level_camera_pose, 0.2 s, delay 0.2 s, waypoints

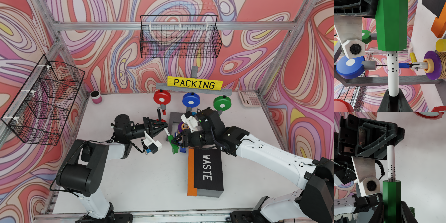R 35 657 370, -79 58 19, 61 75 26, 23. L -10 667 458, 96 2 27, -1 100 -2, 9. Camera 872, 0 78 63, 100 0 0
R509664343421558519561575526023 L498667364596502527499600498009

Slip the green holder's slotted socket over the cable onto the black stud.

R508664343421558519561575527031 L497667364596502528499600498000
